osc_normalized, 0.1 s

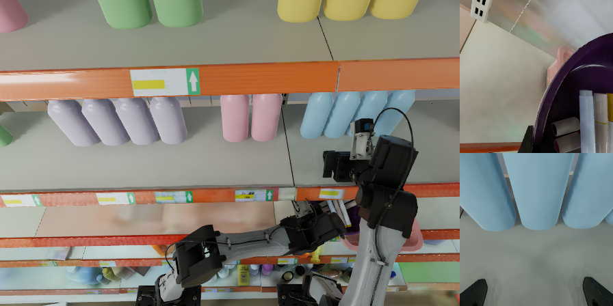R 279 -275 405, 83 1 -56, 0 -100 -2, 92. L 242 -238 163, 77 -32 -55, 9 -80 59, 7. Camera -106 3 984, 57 2 -82, 0 -100 -3

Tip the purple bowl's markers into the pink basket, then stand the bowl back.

[0.000, 0.000, 0.000, 0.000, 0.000, 0.000, -1.00, 0.067, -0.142, -0.005, 0.032, -0.091, -0.005, 1.00]
